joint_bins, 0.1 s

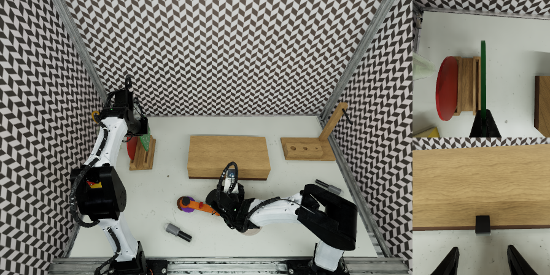R joints 63 104 49 5 53 45, 293 -19 77, 88 -2 -47, -3 -100 -1, 55. L joints 5 107 102 -53 2 1, 473 338 203, 51 0 -86, 5 -100 2, 5. Camera -119 57 879, 63 1 -77, 0 -100 -2

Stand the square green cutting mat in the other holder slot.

128 128 128 128 128 128 149 128 128 124 131 128 128 0
